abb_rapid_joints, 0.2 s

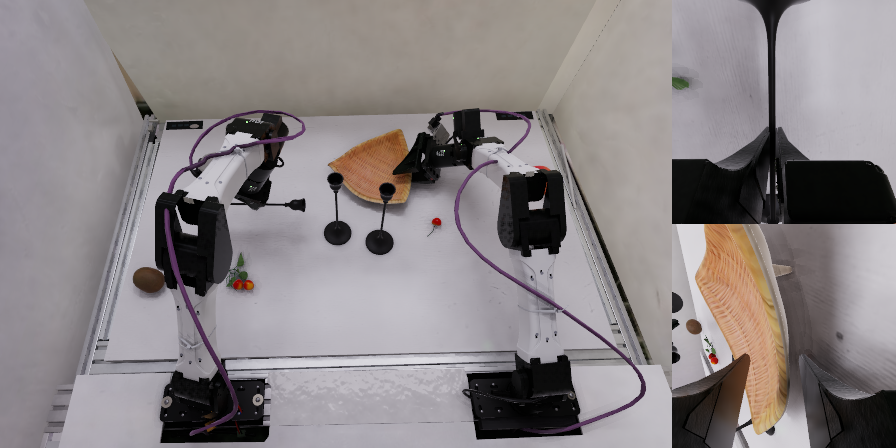R joints 4 148 116 -22 -51 28, 543 -116 33, 30 80 -52, 6 -56 -83, 45. L joints -15 124 108 -77 -28 -100, 415 252 97, 8 48 -88, 99 -10 3, 6. Camera -97 42 888, 50 2 -87, -1 -100 -2
T_ROB_R: MoveAbsJ [4.2,148.1,116.3,-22.2,-50.7,28.4], vmax, fine, tool0;
T_ROB_R: g_MoveTo 45.2;
T_ROB_L: MoveAbsJ [-15.0,124.3,108.2,-76.5,-28.3,-99.6], vmax, fine, tool0;
T_ROB_L: g_MoveTo 6.4;

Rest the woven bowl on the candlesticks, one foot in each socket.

T_ROB_R: MoveAbsJ [4.1,148.1,116.5,-22.0,-50.9,28.6], vmax, fine, tool0;
T_ROB_R: g_MoveTo 45.6;
T_ROB_L: MoveAbsJ [-15.1,116.2,101.1,-73.9,-14.9,-97.5], vmax, fine, tool0;
T_ROB_L: g_MoveTo 0.0;
